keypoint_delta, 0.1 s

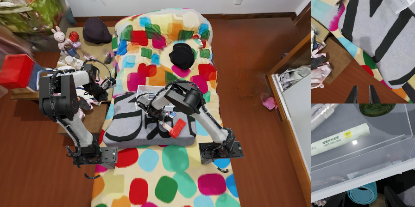R 18 972 446, 14 95 26, 92 -3 -40, 56. L -300 822 487, 15 98 12, 67 -1 -74, 17. Camera 996, 0 88 48, 100 0 0

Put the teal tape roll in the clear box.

R498500502492499502501502499 L500500500497500503503500496
